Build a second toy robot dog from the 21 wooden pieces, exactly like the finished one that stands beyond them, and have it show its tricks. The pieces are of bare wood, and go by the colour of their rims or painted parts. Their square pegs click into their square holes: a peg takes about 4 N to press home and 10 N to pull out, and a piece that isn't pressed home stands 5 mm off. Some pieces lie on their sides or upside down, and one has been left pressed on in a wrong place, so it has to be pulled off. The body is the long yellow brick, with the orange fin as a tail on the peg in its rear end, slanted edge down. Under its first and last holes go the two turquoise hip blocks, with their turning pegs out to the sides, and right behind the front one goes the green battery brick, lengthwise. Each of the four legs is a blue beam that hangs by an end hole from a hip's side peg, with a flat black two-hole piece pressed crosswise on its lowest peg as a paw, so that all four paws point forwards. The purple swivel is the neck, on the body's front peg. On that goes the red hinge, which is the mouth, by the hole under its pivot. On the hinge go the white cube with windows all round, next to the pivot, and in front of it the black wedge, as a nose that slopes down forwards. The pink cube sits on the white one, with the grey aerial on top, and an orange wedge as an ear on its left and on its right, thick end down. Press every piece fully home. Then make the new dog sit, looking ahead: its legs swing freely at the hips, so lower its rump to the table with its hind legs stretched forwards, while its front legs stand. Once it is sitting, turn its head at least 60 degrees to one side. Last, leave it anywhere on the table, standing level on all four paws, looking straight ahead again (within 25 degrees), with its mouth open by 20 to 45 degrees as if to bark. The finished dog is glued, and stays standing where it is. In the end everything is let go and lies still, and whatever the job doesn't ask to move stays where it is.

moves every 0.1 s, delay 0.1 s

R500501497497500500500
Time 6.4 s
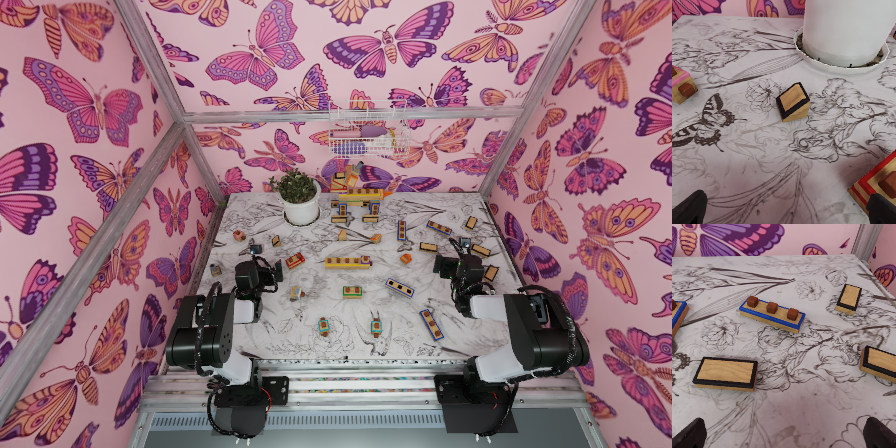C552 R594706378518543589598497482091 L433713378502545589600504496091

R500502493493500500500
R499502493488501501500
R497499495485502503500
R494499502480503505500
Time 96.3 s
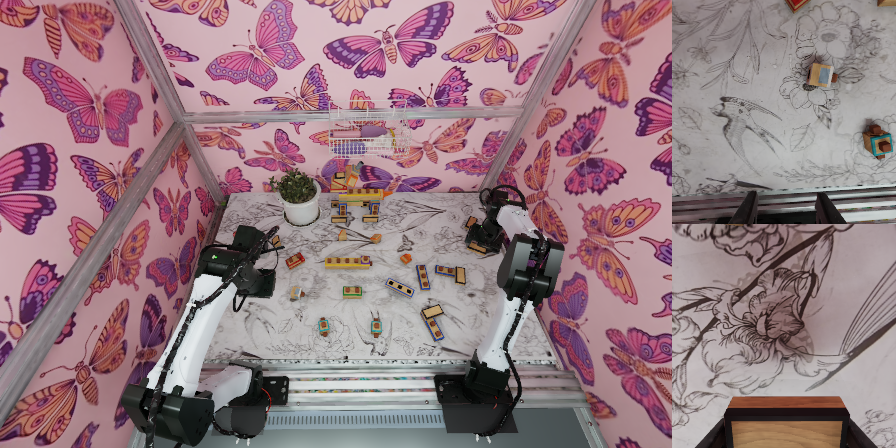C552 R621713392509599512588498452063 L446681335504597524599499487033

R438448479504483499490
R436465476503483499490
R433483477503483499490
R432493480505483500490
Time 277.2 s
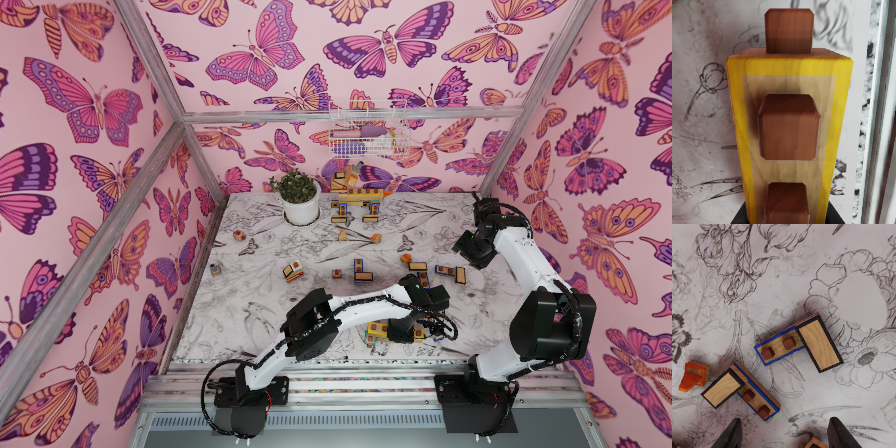C552 R597693367503597523570515430049 L540717314498600500479499402031

L494494500501497498490
L495495500500497499490
L496495499
L496495499
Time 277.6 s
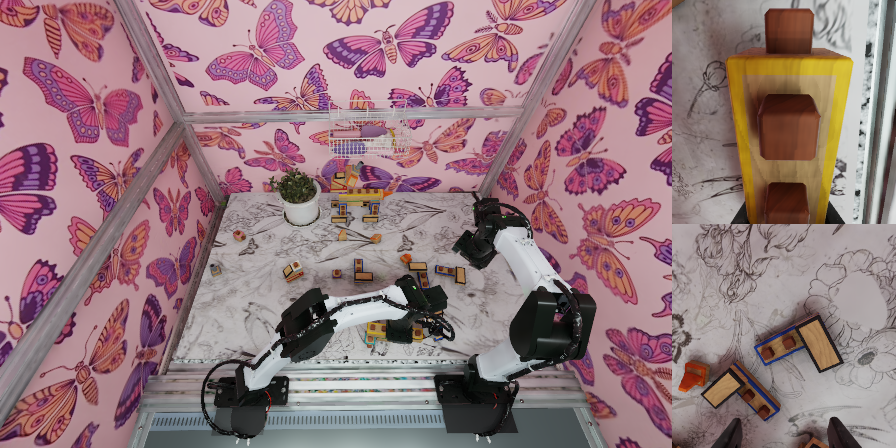C552 R597693367503597523570515430049 L540717314500600501480501402031

L496495498
L496495498
L496495498
L497495499
L499495499
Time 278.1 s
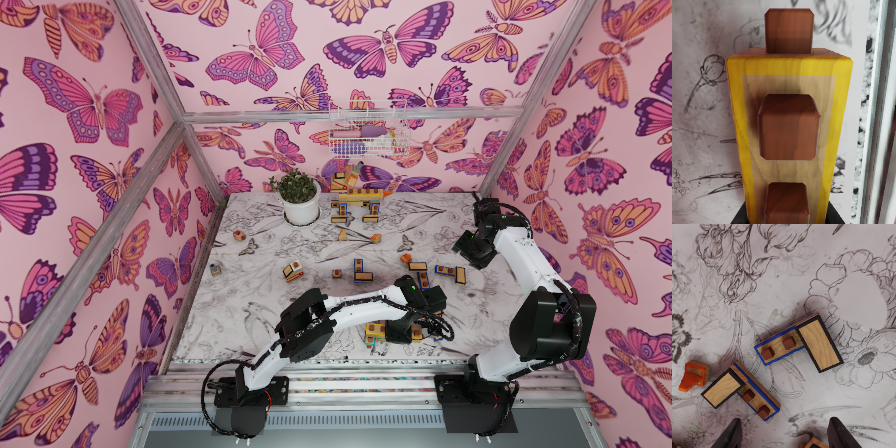C552 R597693367503597523570515430049 L539717314499600501481501402031

L500495499
L501495500
L501496500
L502496500
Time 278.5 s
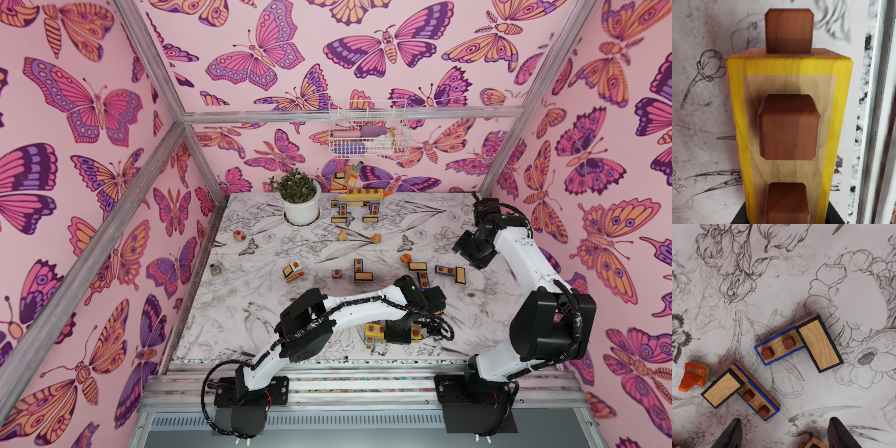C552 R597693367503597523570515430049 L538717314499600500482500402031

L502496501
L502498501
L502499501
L502499501
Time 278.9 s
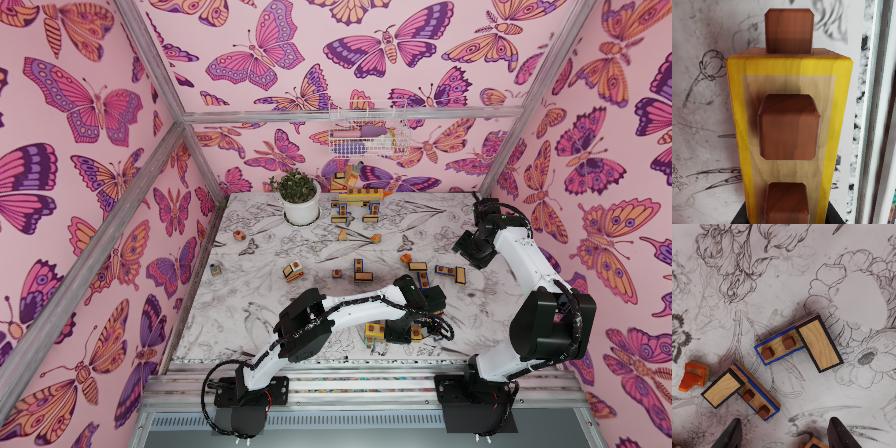C552 R597693367503597523570515430049 L538716314499600500482500402031

hold
hold
hold
hold
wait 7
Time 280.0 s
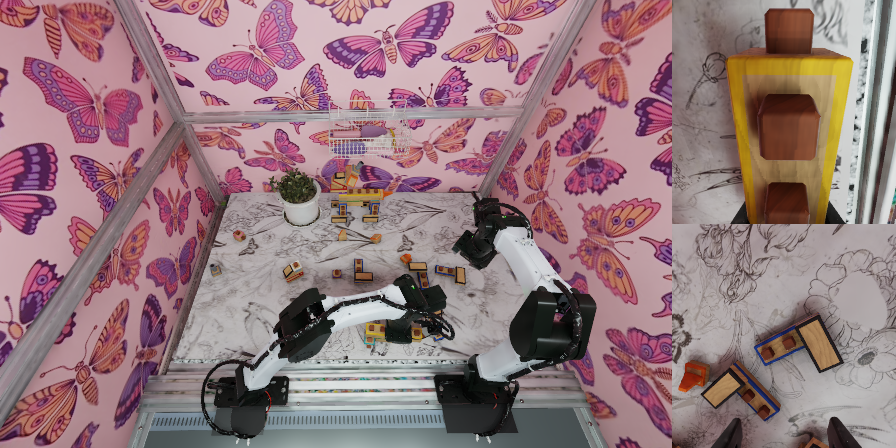C552 R597693367503597523570515430049 L539715314500600500482500402031

L500503501
L500504502
L500504501
L500504501
L500504501
L499504501
L499504501
L499504501
L498504501
L497504500
L497504500
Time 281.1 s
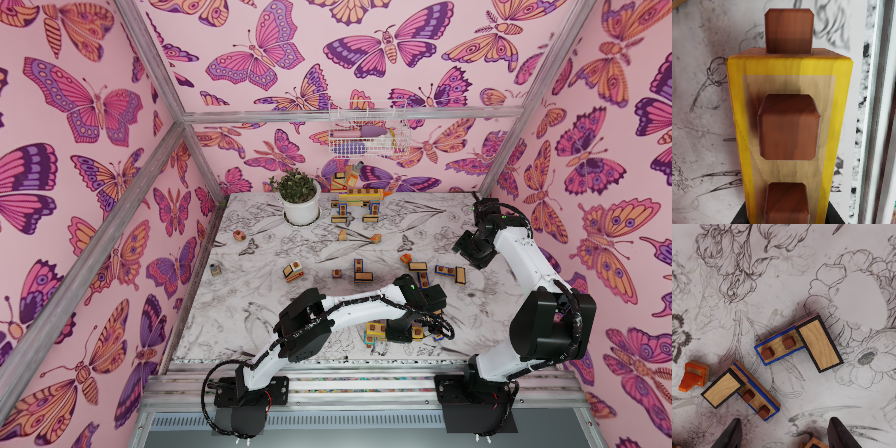C552 R597693367503597523570515430049 L539715314501600501482501402031

L498503499
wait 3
L500503500500500501490
L500505500
L500507500500501502490
L500510500499501503490
L500510500499501503490
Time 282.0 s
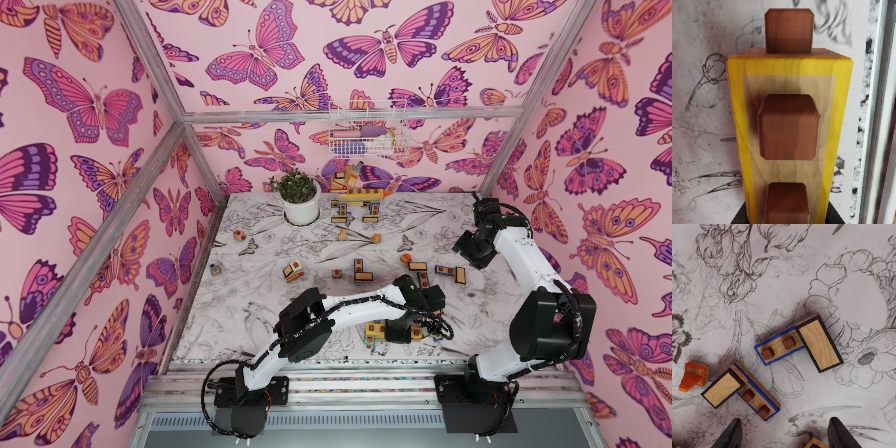C552 R597693367503597523570515430049 L539716314500600501482501402031

L500509500
L500509500
L500509500
L500509500
L500509500
L500508500
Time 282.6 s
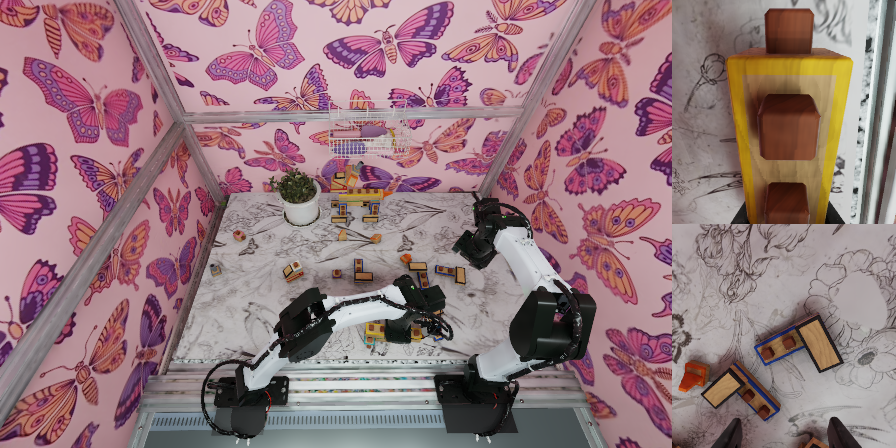C552 R597693367503597523570515430049 L539717314500600500481500402031

L500508500
L500507499
L500507498
L499506497
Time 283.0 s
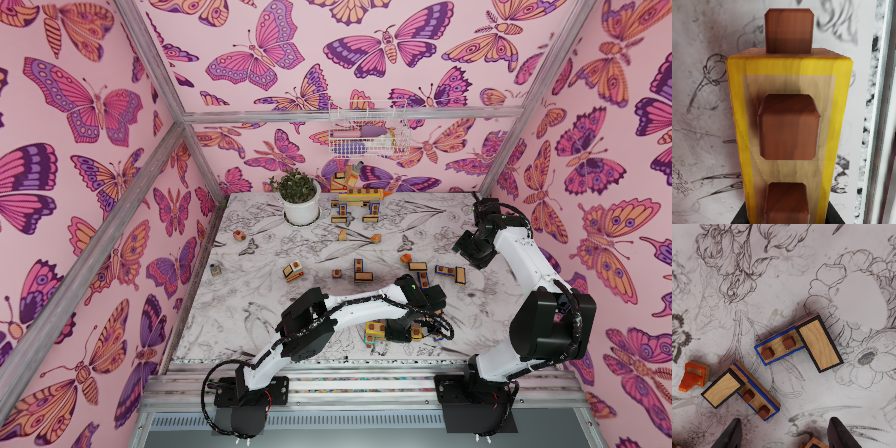C552 R597693367503597523570515430049 L539717315499600501480501402031

L499506496
L499505495
L499505495
L498503493
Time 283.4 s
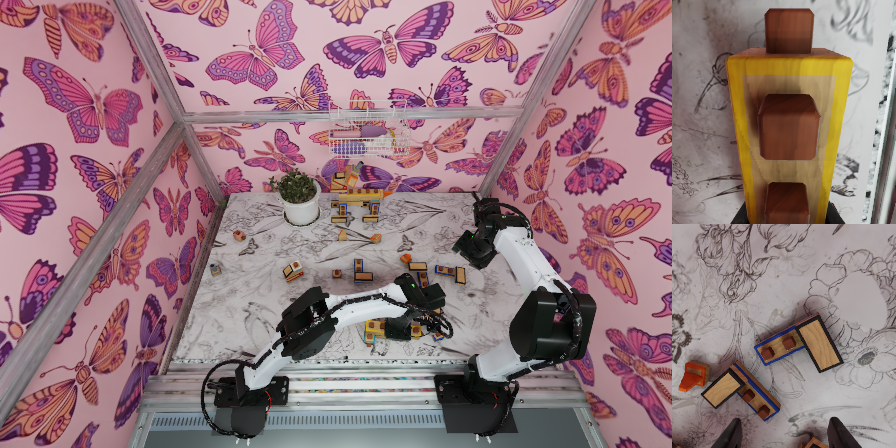C552 R597693367503597523570515430049 L539718317499600502481502402031

L499497496
L499497496
L499497496
L499497496
L499497496
L499497496
L499497496
L499498496
L499498496
L499497496
L501508496
L503518497498500498490
L504523496497500499490
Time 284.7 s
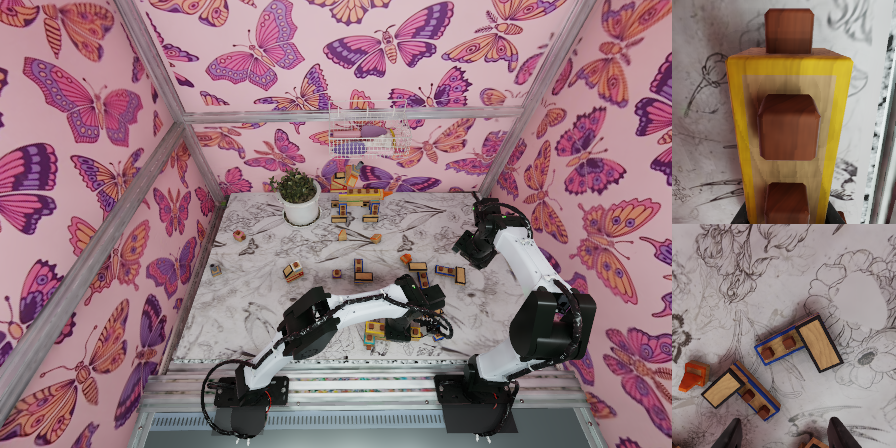C552 R597693367503597523570515430049 L539719316498600501481500402031

L504529494496500500490
L504528494496501501490
L504528494496501501490
L504528494496501501490
L504528494496501501490
L502515497498501500490
L500502500500501499490
L500502499
L500503499
L500503499
L500503499
L500503499
L500503499
L500503499
L500503499
L500503499
L500503499
L500503499
L500503499
L500503499
L497496498499501501490
L493490497499501503490
L497476501
L499462504500501500490
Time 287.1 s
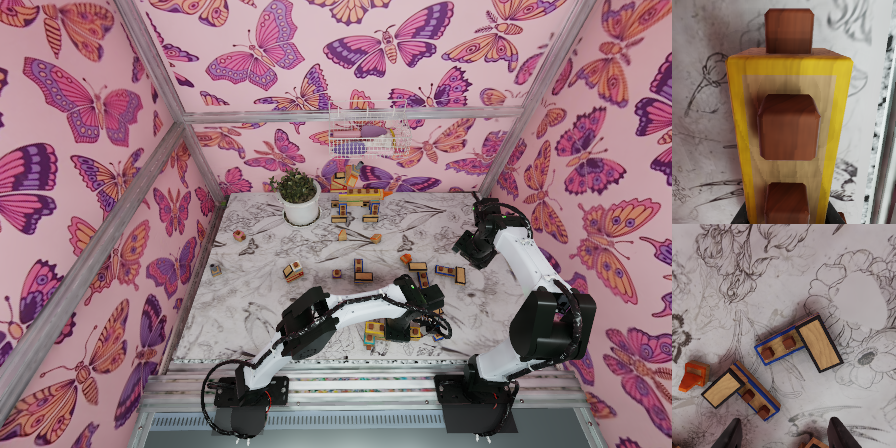C552 R597693367503597523570515430049 L539719316499600501481500402031

L495445519503498493490
L489431533507495486490
L474429546510492484490
L462426555512490482490
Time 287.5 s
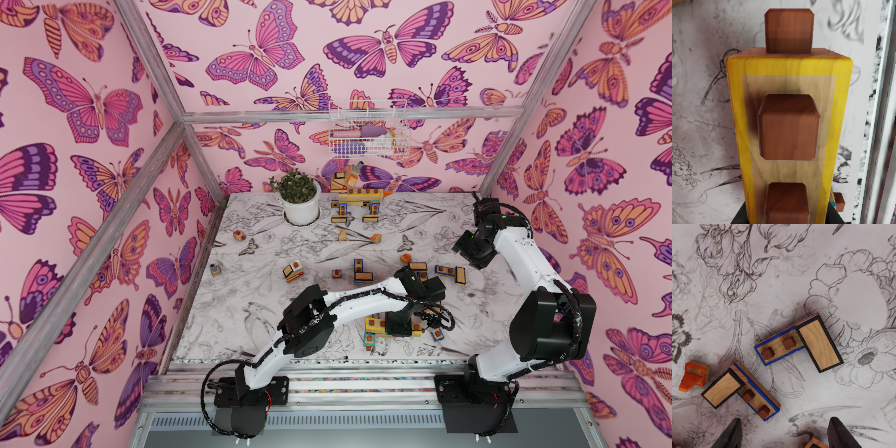C552 R597693367503597523570515430049 L538712319500600498484498401031

L450442553512489486490
L446461550511489490490
L444486541508490496490
L444502536505490500490
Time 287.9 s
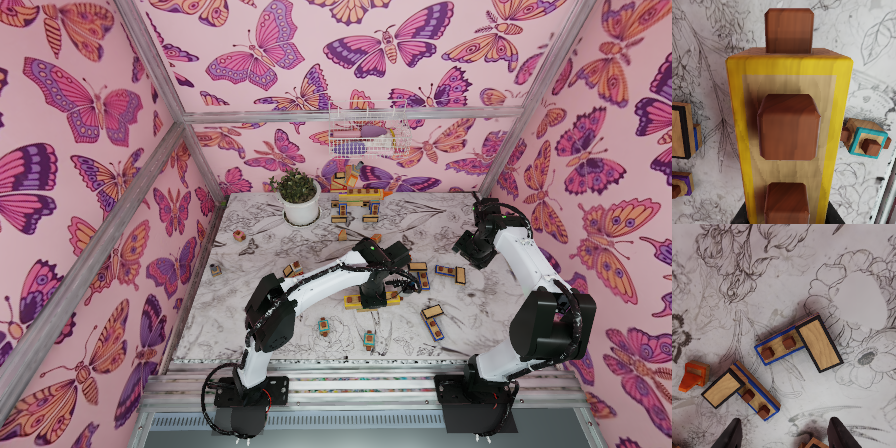C552 R597693367503597523570515430049 L521702335508600503500503400031

L453508528504492501490
L461508523504494501490
L477503517506497499490
L489499514508499497490
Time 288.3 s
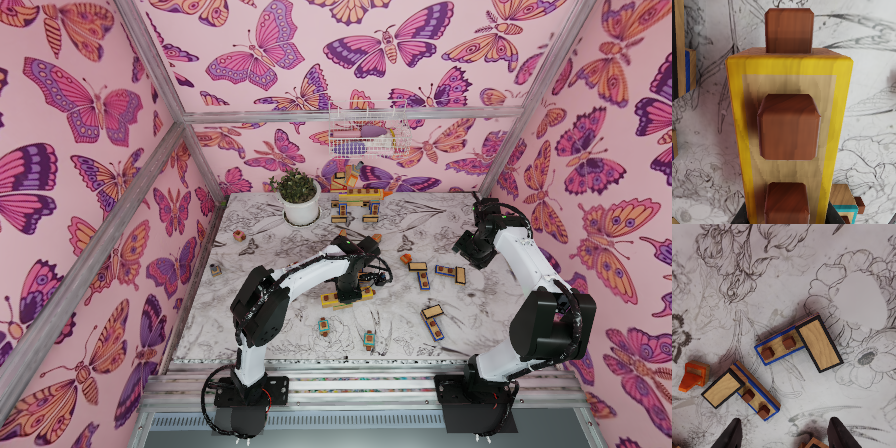C552 R597693367503597523570515430049 L504713341500600498512498401031

L496493511508501496490
L498490510508502497490
L499484510508501497490
L499482511508501497490
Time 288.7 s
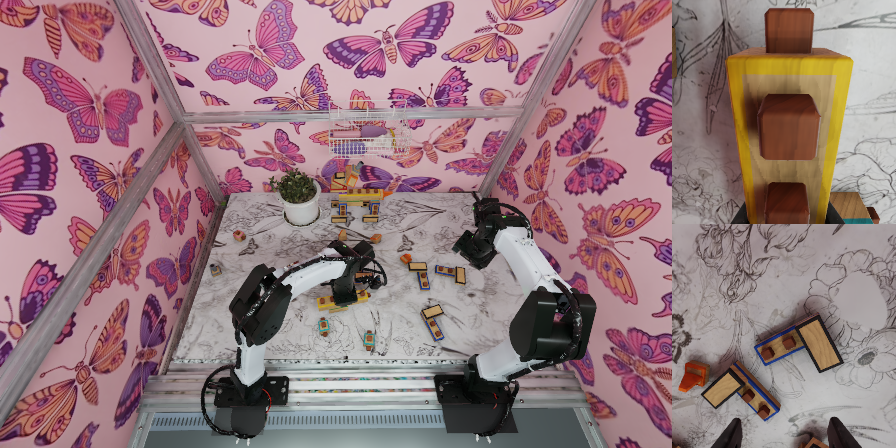C552 R597693367503597523570515430049 L502717340499600497512497401031

L498481510508501497490
L498481510507501497490
L498481509507501497490
L498480510507501497490
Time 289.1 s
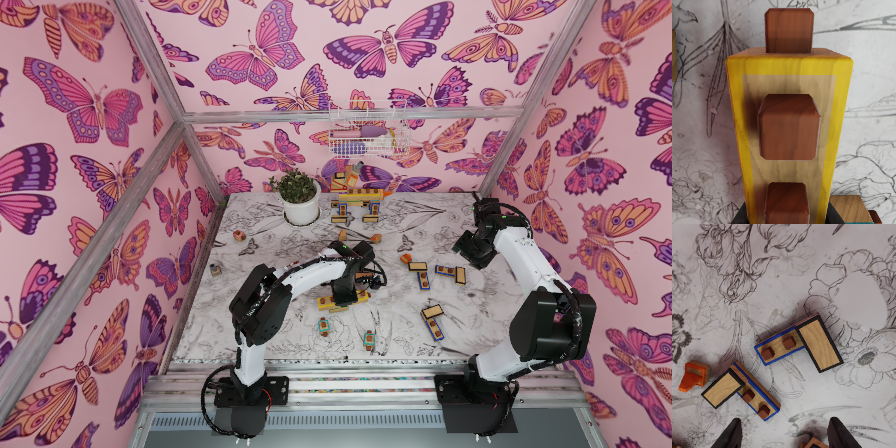C552 R597693367503597523570515430049 L502718341500600497512497401031

L498481509507501497490
L499484508506500498490
L499491505504500499490
L500498503
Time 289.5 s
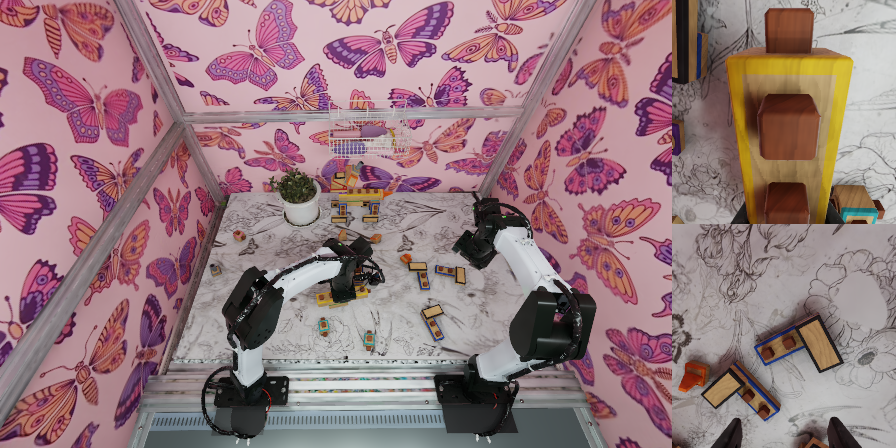C552 R597693367503597523570515430049 L502713342503600502512502401031

L501501502
hold
hold
hold
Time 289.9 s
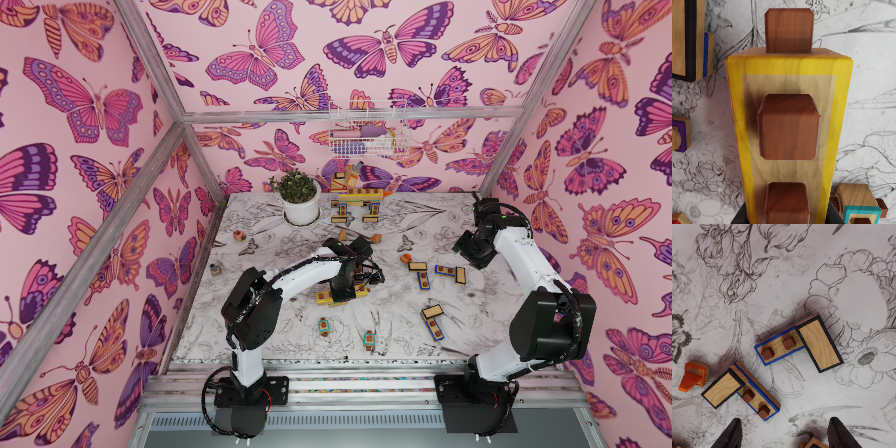C552 R597693367503597523570515430049 L502713343502600504512504401031

hold
L503497496
L505494491499500501490
L507493487
L507493484500499500490
L506496479
L503497477
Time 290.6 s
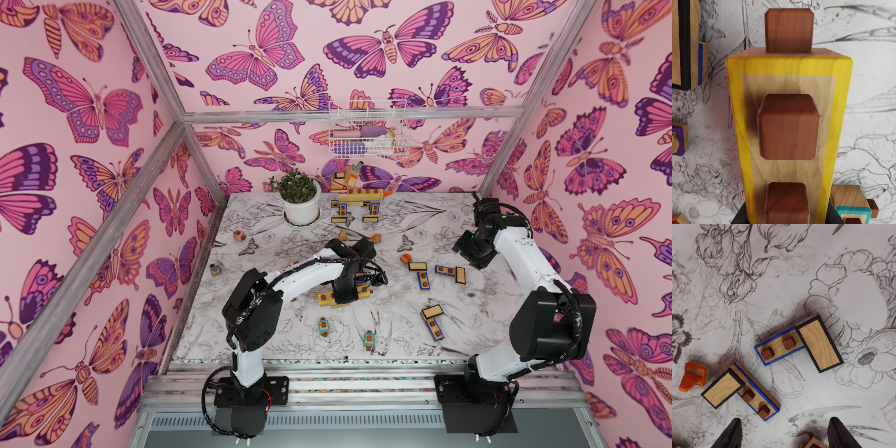C552 R597693367503597523570515430049 L503712341502600504511504401031

L501499474
L500502474499497500490
L501503475
L501503477
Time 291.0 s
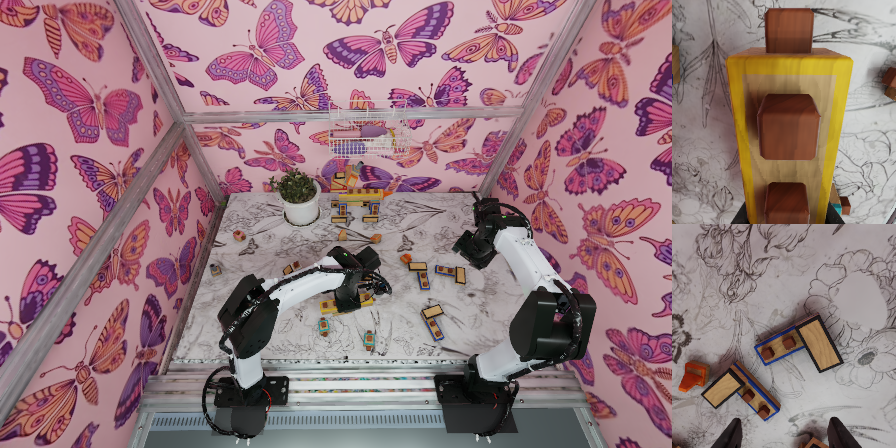C552 R597693367503597523570515430049 L505711334503600504510504401031

L501503479
L499505481500498500490
L498506485
L498506488
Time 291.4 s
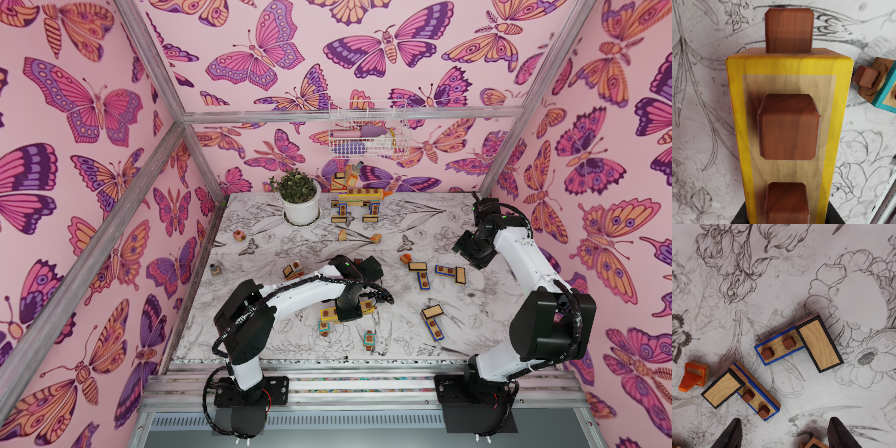C552 R597693367503597523570515430049 L505712329503600504510504401031

L496506493
L494506495
L495504496
L496502496
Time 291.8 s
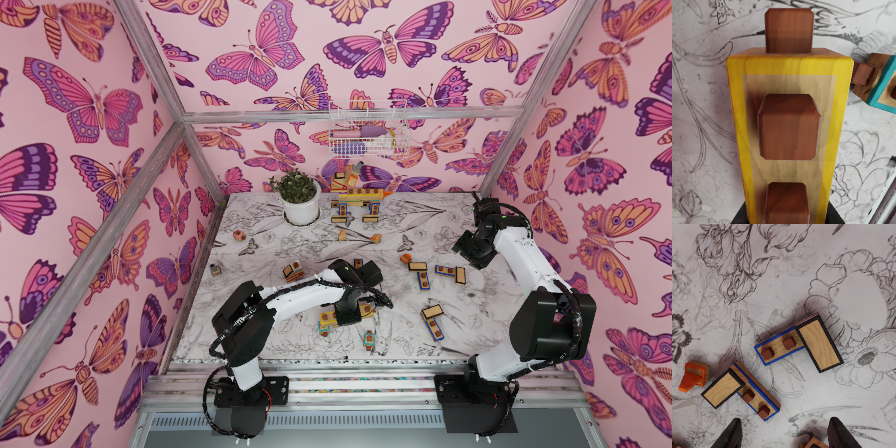C552 R597693367503597523570515430049 L505714327503600504511503401031

L498501496
L497501496
L497501496
L497501496
L497500497
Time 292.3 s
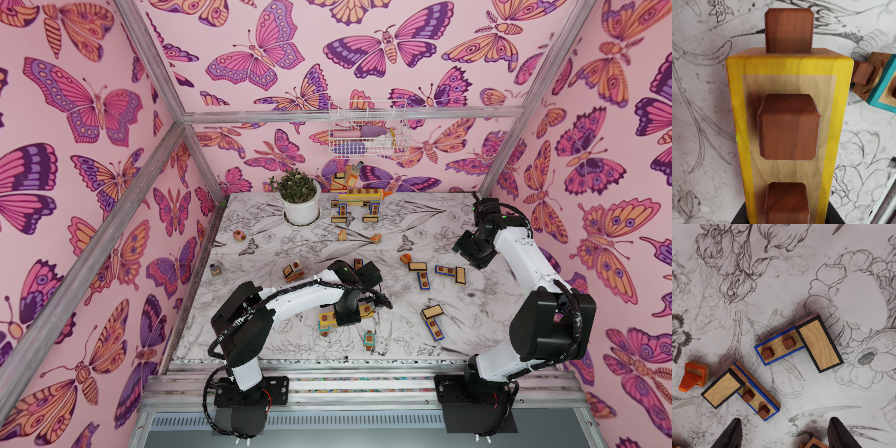C552 R597693367503597523570515430049 L505714327503600504511504401031

L498500498
hold
hold
hold
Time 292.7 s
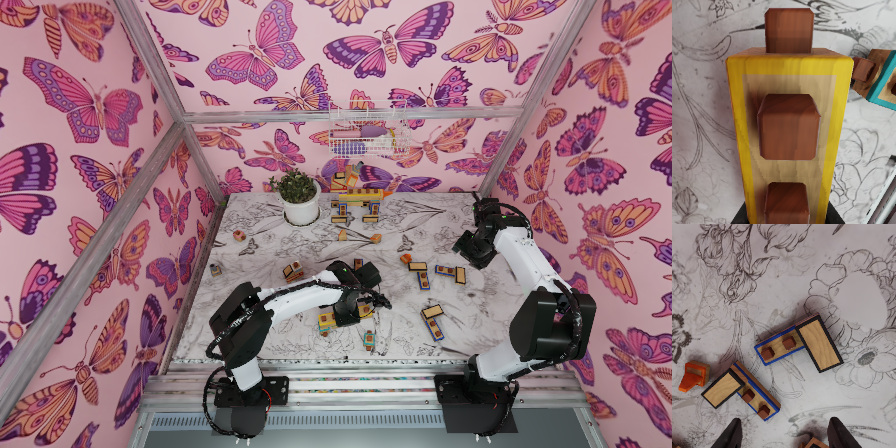C552 R597693367503597523570515430049 L504714326503600504512504401031

L498502498499500501490
L497503497498500502490
L497503497
L497503498
L497503498
L497503498
L498503498
L498502499
L498502499
L498502499
L499502499
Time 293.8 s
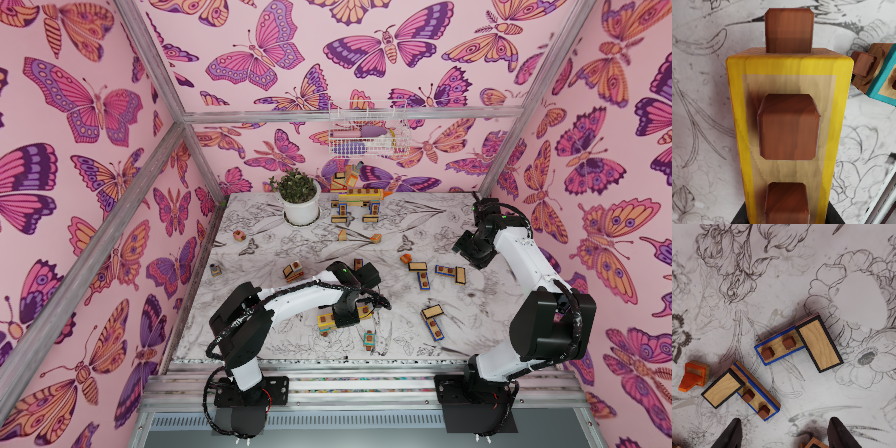C552 R597693367503597523570515430049 L503715326502600503512503401031

L499502499
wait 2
L500505500499500502490
L501509500498500503490
L501512500498500503490
L501512501498500503490
L502507501
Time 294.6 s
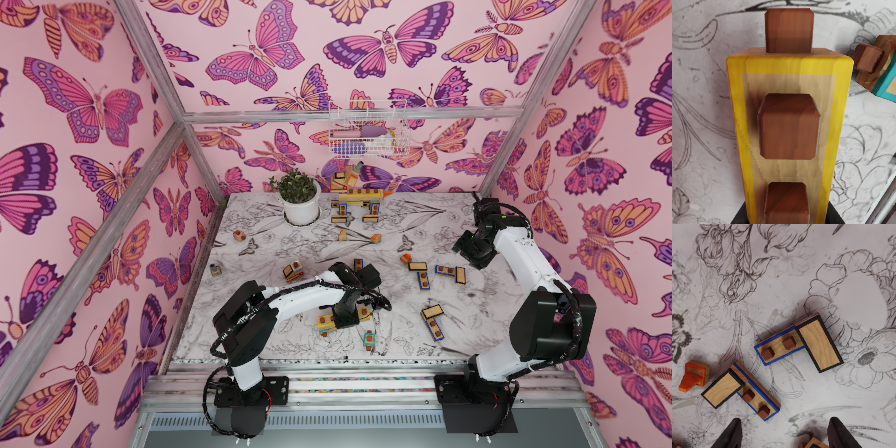C552 R597693367503597523570515430049 L503717325499600502512502401031

L502505501
L503502501
L503502501
L503502502
L503502501
L503501502
L503501502
L503501502
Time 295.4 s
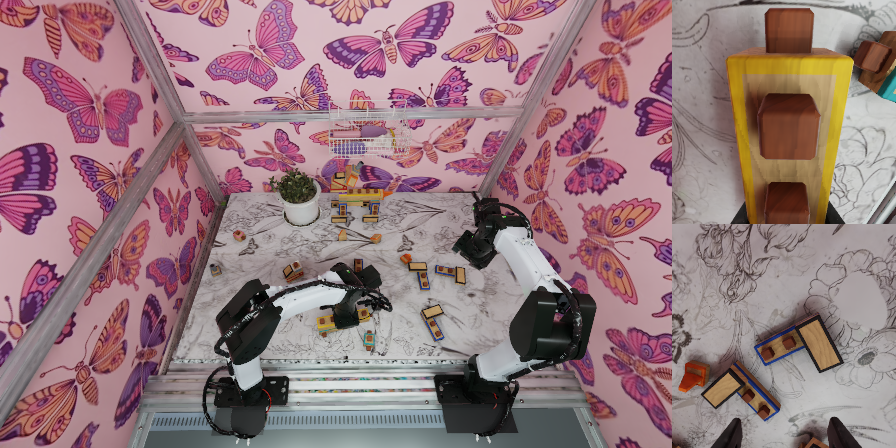C552 R597693367503597523570515430049 L502718325497600500512501401031

L503501501
L503500501
L502500501
L502500501
hold
L503505500499500498490
L504510498499500497490
L506513498498500497490
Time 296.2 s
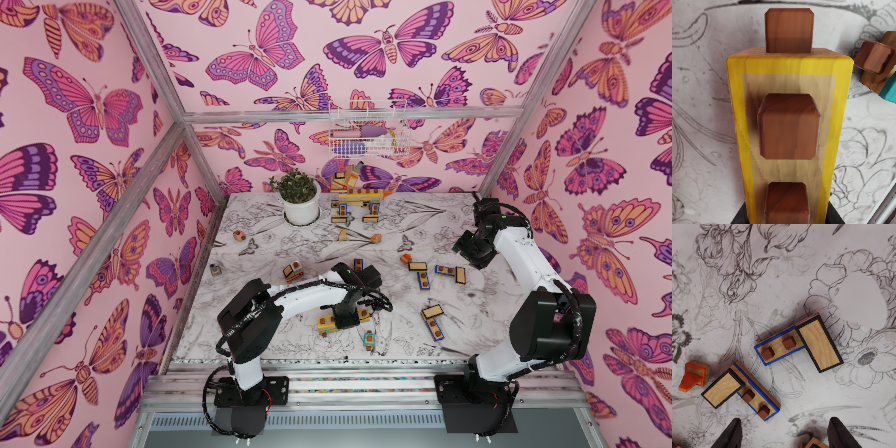C552 R597693367503597523570515430049 L502719325497600500512500401031

L507515497498500496490
L506514497498500497490
L506514497498500497490
L506513497498500496490
L506513497498500496490
L504508499499500497490
L501502500501500498490
L501502500
L501502499
L501502500
L501502500
L501502500
L501502500
L501502500
L501502500
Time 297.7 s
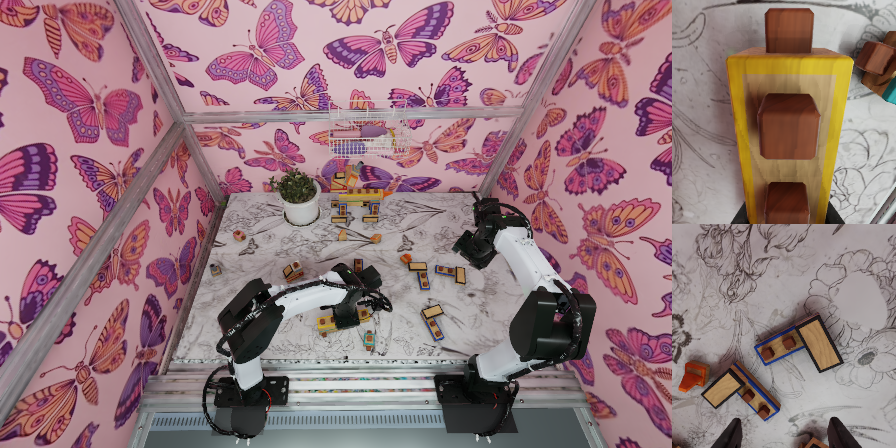C552 R597693367503597523570515430049 L502719325497600500512500401031

L501502500
L501502500
L502502500
L502502500
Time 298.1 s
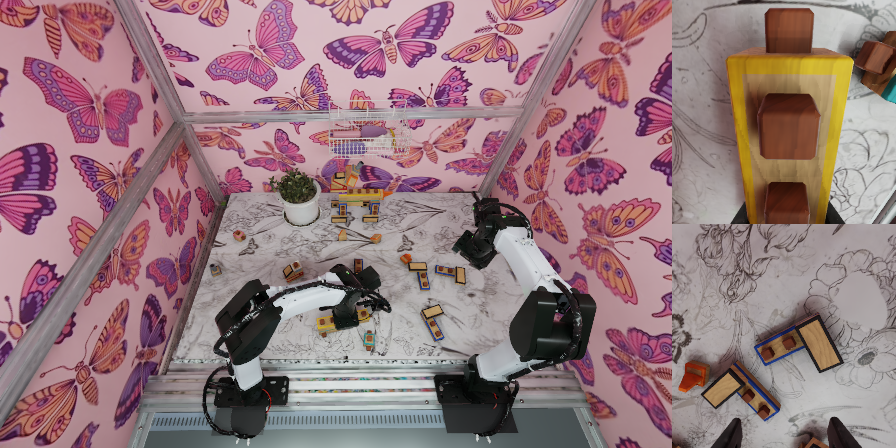C552 R597693367503597523570515430049 L502719325498600501512501401031

L502502500
L498494498499501501490
L496485496498503502490
L495476489498511501490
L494466483499519499490
L494463475501525498490
L494463470502529496490
L493480475501522498490
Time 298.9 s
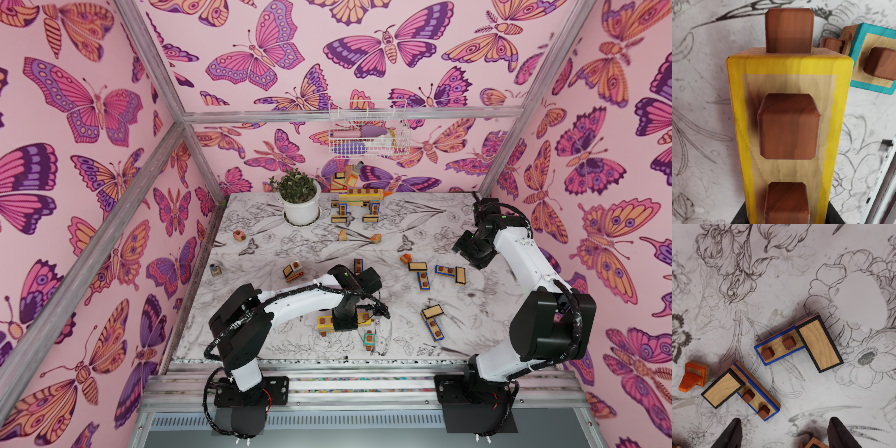C552 R597693367503597523570515430049 L504714322502600503497503400031

L489498481499515501490
L488507488498508504490
L489506491498504504490
L493499495499503502490
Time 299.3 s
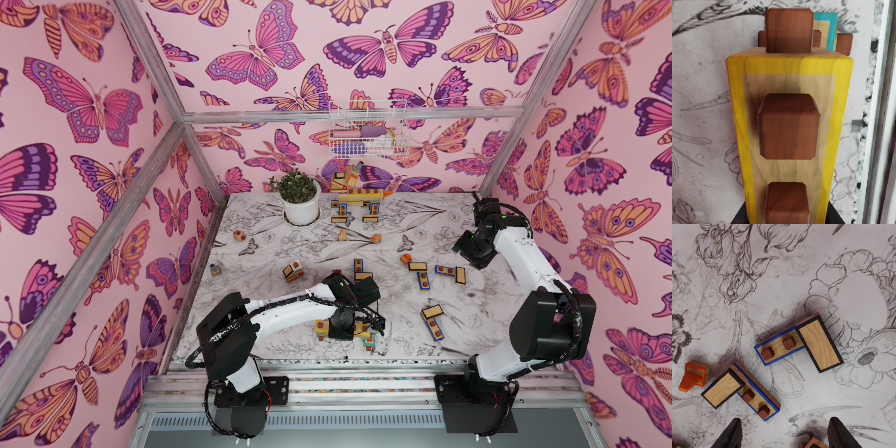C552 R597693367503597523570515430049 L502714316503600503483503401031

L494496496499502502490
L494494496499502502490
L494494496499502502490
L493494496499502502490
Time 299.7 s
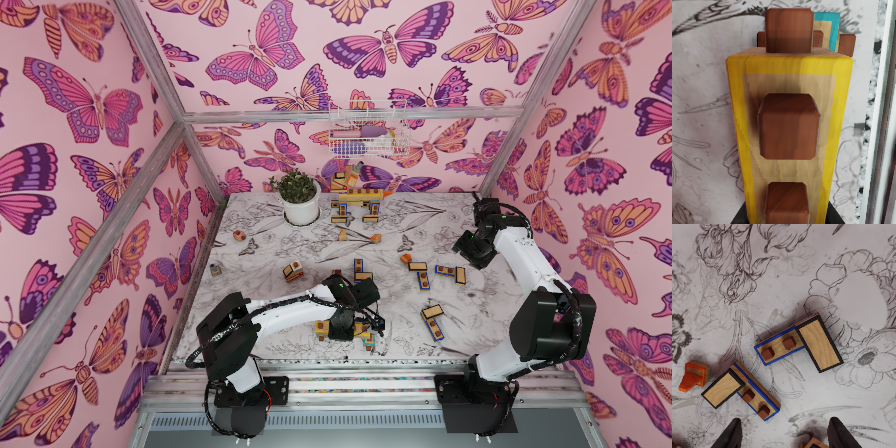C552 R597693367503597523570515430049 L502715316504600503483504401031

L493494496499502502490
L493494496499502502490
L494494497
L497494498
L499496499
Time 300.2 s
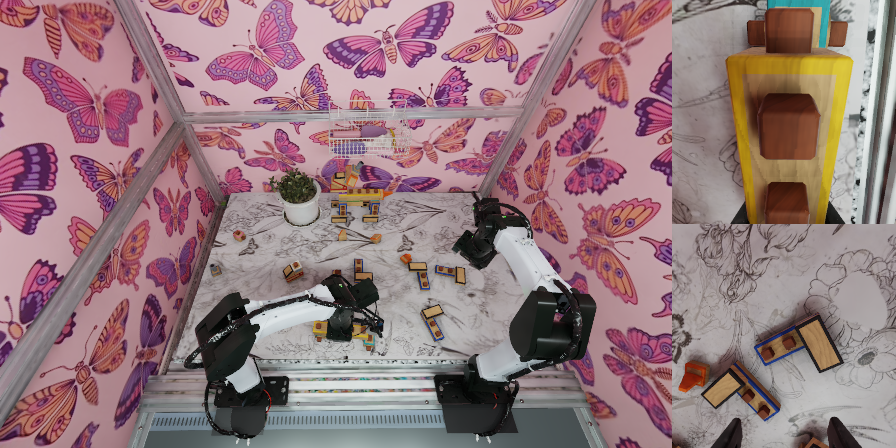C552 R597693367503597523570515430049 L500714315502600502482503402031

L501497500
L502498501
L503498501
L503498502
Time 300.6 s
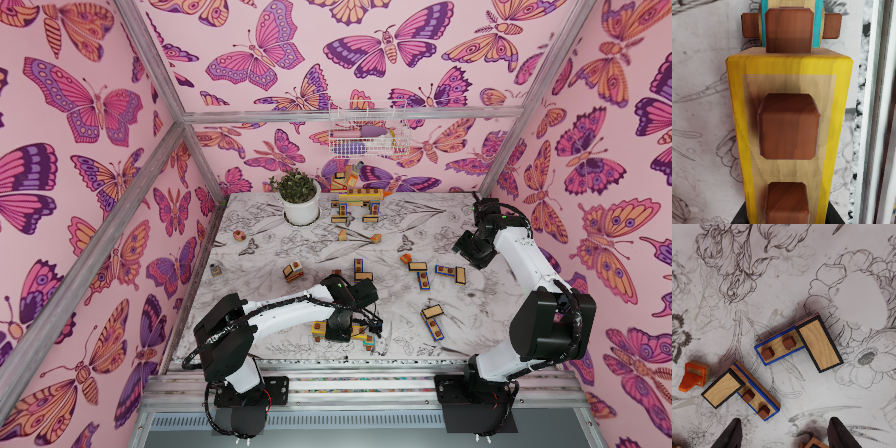C552 R597693367503597523570515430049 L500714315501600502481502402031

L503498501
L503499501
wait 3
L506497500
L512495499500499500490
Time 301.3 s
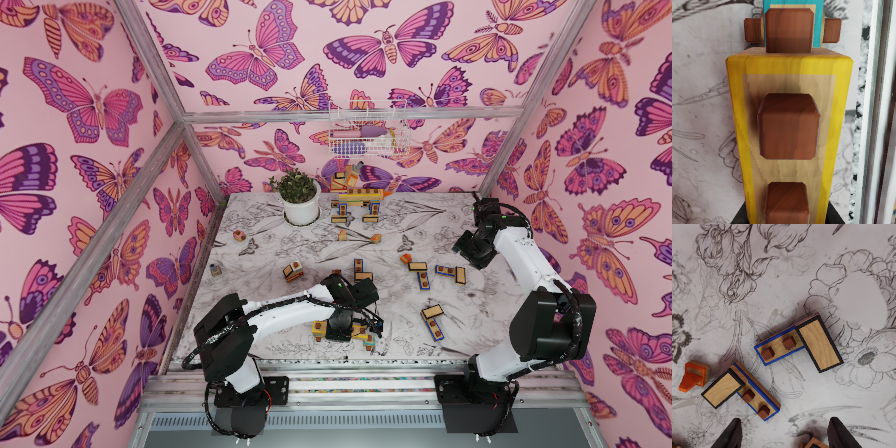C552 R597693367503597523570515430049 L500713315502600502481503402031

L516497498
L515505498
L508514497498498503490
L503518498498498504490
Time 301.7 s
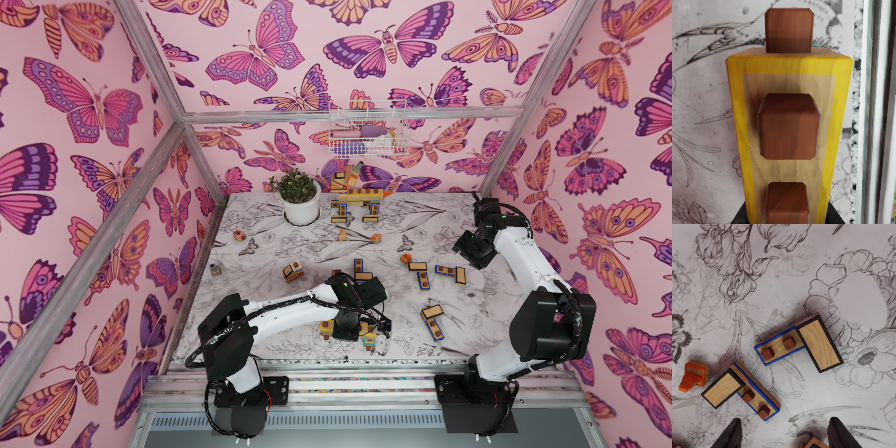C552 R597693367503597523570515430049 L506710314506600504480505402031

L501517499498498503490
L498518498498498503490
L497517498498498503490
L496516497498498504490
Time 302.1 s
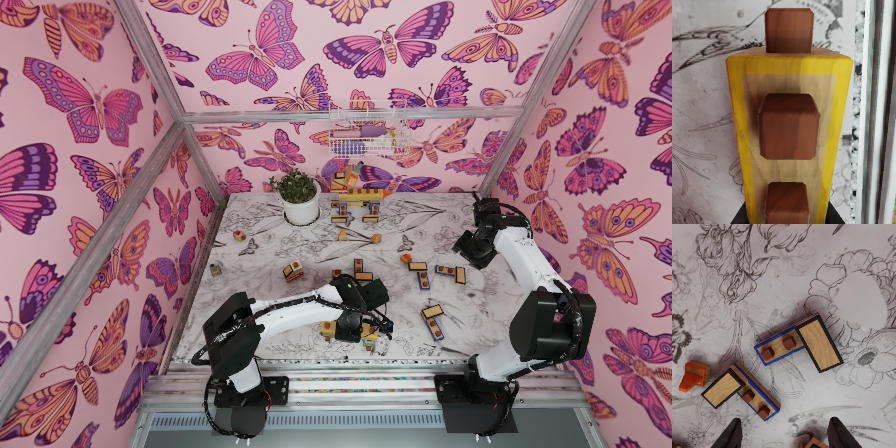C552 R597693367503597523570515430049 L507712314505600504479505402031

L495515497498498504490
L495515497498498504490
L494514497498498504490
L494514497498498504490
L495512498498498504490
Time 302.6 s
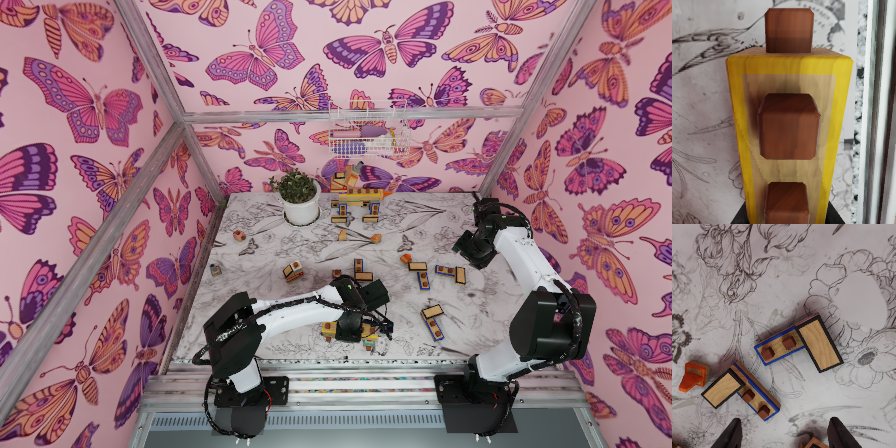C552 R597693367503597523570515430049 L507713314505600503480504402031

L497508499
L499503500
hold
hold
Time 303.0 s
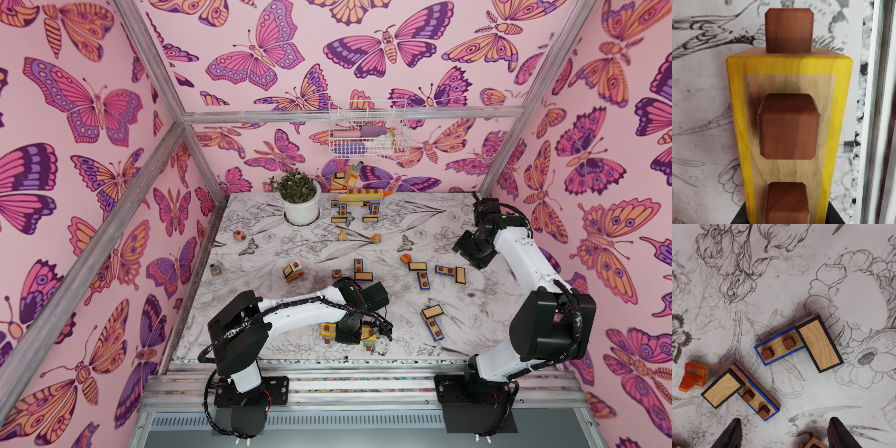C552 R597693367503597523570515430049 L506716314502600502481502402031

hold
hold
L499499500
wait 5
L499503500499501501490
L499507499499500502490
L499509499499500503490
L499510499498500503490
L500508500
L501505500
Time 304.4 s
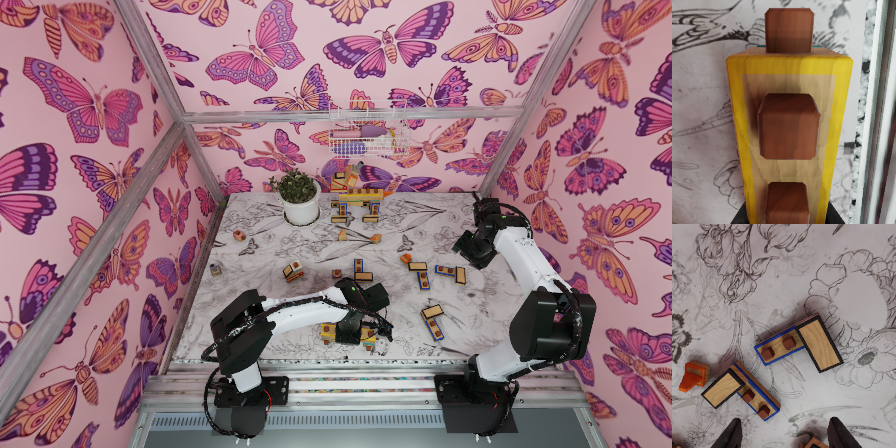C552 R597693367503597523570515430049 L506717314500600501481501402031

L501503500
L501503500
L501503500
L501503500
L501502500
hold
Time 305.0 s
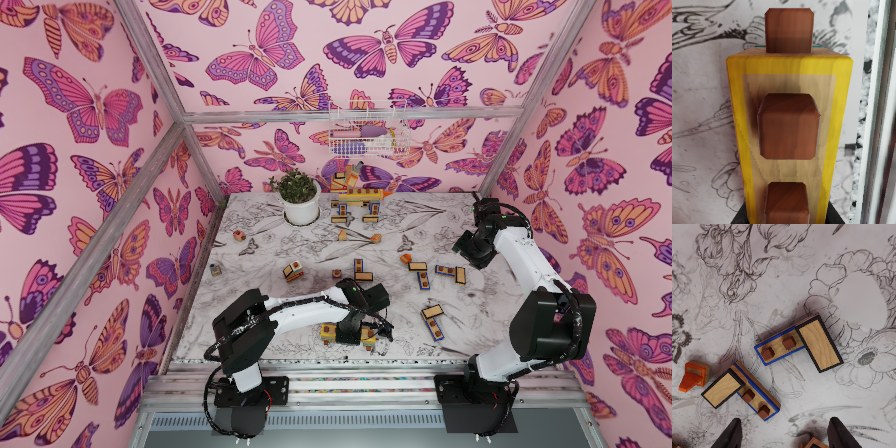C552 R597693367503597523570515430049 L506718314499600501481500402031

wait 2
L492507498499501505490
L483514496497501511490
L477518494496501514490
L471519492496501516490
L471517491496501515490
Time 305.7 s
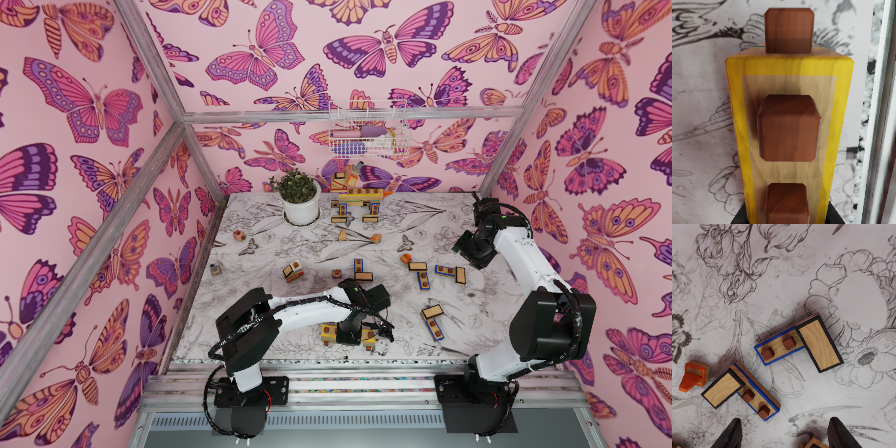C552 R597693367503597523570515430049 L506719314498600500481500402031

L472517491496501515490
L472517491496501515490
L472517490496501515490
L488508495498501506490
L503500500500501498490
L502500501
L502500501
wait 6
R496502503501494499500
R492503506501487498500
R484507510501477497500
R476511513501470496500
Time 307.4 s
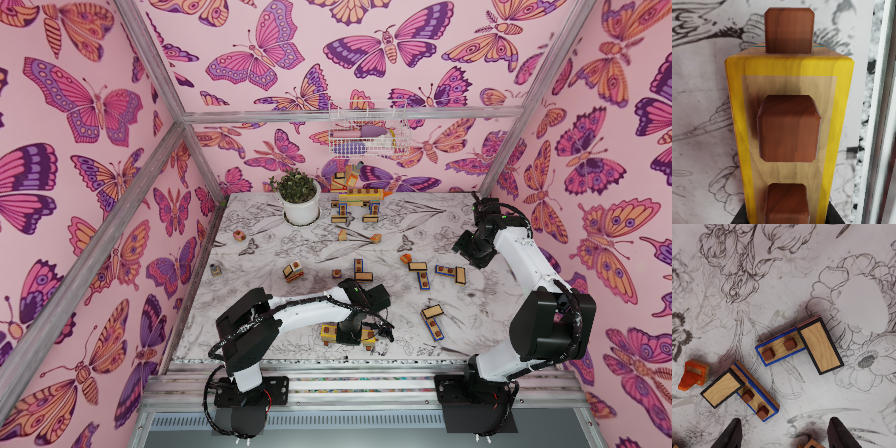C552 R596693368503597524574514434049 L506719314498600500481500402031

R467515517500461495500
R463517519500456494500
R461517520500454494500
R461515522501453494500
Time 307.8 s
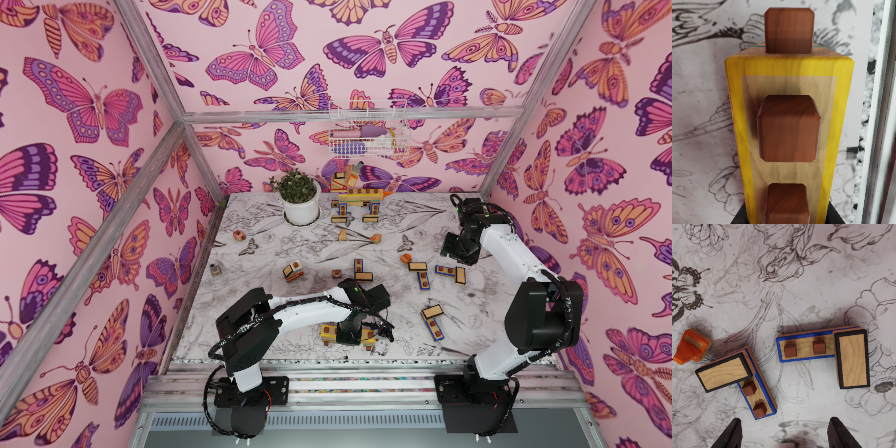C552 R587698372500598522593508464049 L506719314498600500481500402031

R461511523503453495500
R460511523503453495500
R460512522502453496500
R459513521501454496500
